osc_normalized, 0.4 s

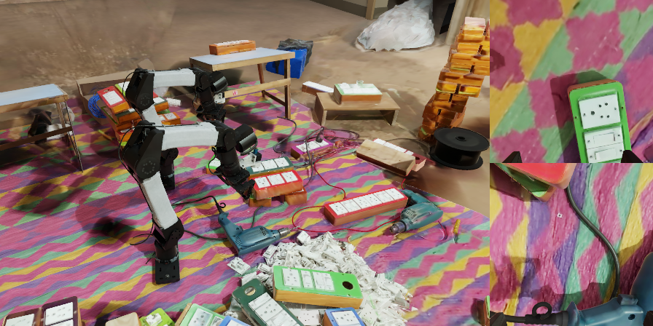R 247 -92 149, 21 16 -96, 48 -88 -4, 94. L 226 372 167, 23 22 -95, 80 -59 6, 68. Camera 82 -1110 906, 15 83 -54, 98 -18 0

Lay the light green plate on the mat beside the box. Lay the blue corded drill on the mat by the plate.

[0.100, -0.283, -0.019, -0.075, 0.120, -0.157, -1.00, 0.058, -0.128, -0.099, -0.094, -0.028, 0.081, -0.43]
